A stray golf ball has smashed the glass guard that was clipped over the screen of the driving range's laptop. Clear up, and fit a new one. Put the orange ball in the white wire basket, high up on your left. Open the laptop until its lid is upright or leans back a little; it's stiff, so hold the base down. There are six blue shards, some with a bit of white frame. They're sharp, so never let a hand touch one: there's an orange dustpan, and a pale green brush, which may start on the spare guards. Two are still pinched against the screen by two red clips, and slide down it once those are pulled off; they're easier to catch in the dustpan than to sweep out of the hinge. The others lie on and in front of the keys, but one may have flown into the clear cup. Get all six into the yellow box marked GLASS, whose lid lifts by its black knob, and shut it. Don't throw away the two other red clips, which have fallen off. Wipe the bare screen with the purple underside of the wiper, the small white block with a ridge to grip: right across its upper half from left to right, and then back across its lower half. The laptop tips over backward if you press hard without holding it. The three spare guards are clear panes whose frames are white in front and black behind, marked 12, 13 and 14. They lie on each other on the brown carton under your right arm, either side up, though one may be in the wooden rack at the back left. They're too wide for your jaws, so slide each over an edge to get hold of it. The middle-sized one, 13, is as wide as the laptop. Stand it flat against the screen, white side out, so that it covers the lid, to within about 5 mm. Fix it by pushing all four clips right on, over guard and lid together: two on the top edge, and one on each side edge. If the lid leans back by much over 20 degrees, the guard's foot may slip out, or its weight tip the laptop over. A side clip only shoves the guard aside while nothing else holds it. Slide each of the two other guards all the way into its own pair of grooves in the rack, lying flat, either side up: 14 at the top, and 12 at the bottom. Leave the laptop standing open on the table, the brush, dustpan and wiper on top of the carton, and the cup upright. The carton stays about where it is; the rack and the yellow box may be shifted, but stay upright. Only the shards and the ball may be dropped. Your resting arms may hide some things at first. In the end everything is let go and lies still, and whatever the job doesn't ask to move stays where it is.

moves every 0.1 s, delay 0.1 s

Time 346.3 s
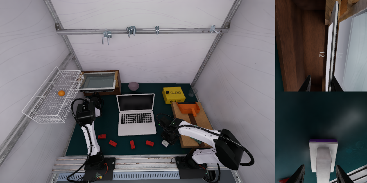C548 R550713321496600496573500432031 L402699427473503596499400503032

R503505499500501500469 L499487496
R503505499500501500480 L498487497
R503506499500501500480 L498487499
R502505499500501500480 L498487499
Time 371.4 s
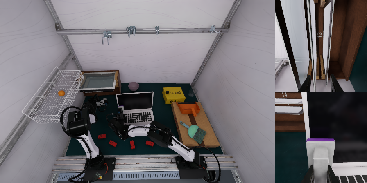C548 R462701373496521598600501504020 L409686409497508600499600492032

R499502500 L500486504506500501500
R499502500 L500486504506501501500
L501488503505501501500
L501492502504501500500
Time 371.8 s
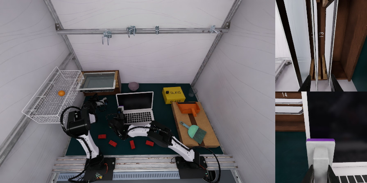C548 R462701373496521598600501504020 L409684410496504600498600495032

L501496501
hold
hold
hold
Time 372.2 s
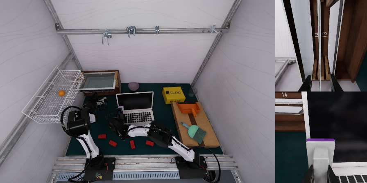C548 R462701373496521598600501504020 L409682410496502600497600498032

hold
hold
R503500498499498499490 L499501504
R507499496498497499490 L499501509
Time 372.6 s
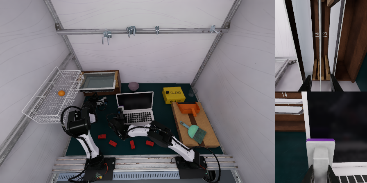C548 R462701373496521598600501504020 L409682411496502600498600498032

R524494491496495493490 L499501512499500499500
R539483487495493489490 L500502512
R554472484493490483490 L499505511
R561467484492488478490 L498507512497499498500
